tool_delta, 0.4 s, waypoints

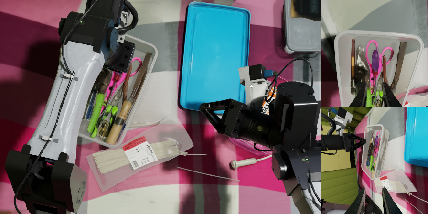R 98 679 97, -75 55 38, 58 82 -5, 28. L -108 761 230, 4 99 12, 96 -1 -29, 26. Camera 861, 0 99 15, 100 0 0

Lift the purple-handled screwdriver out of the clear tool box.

R500500500500500500499 L494501567500499499499
